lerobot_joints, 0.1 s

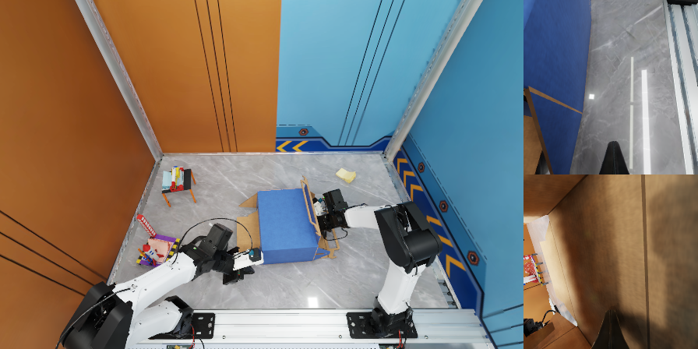R joints 17 107 51 -7 -43 34, 321 -89 14, 11 74 -66, -7 -66 -75, 0. L joints -34 64 27 -24 35 43, 144 95 61, 0 -70 -72, -100 -5 5, 0. Camera -135 49 875, 65 1 -76, 0 -100 -1
{"right_j1.pos": 16.8, "right_j2.pos": 106.9, "right_j3.pos": 51.0, "right_j4.pos": -7.3, "right_j5.pos": -42.9, "right_j6.pos": 34.5, "right_grip.pos": 0, "left_j1.pos": -33.5, "left_j2.pos": 63.8, "left_j3.pos": 26.5, "left_j4.pos": -24.1, "left_j5.pos": 35.3, "left_j6.pos": 43.0, "left_grip.pos": 0}

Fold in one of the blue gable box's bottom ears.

{"right_j1.pos": 17.3, "right_j2.pos": 107.6, "right_j3.pos": 50.8, "right_j4.pos": -7.7, "right_j5.pos": -41.5, "right_j6.pos": 35.1, "right_grip.pos": 0, "left_j1.pos": -26.5, "left_j2.pos": 68.8, "left_j3.pos": 27.8, "left_j4.pos": -22.0, "left_j5.pos": 37.2, "left_j6.pos": 50.2, "left_grip.pos": 0}
